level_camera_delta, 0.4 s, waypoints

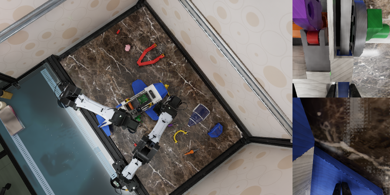R 74 1321 126, -29 94 18, 69 34 -64, 3. L -121 1254 58, 4 100 1, 53 -1 -85, 16. Camera 1346, 0 99 15, 100 0 0

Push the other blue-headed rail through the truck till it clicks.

R490528503498498502499 L498485500500501501499
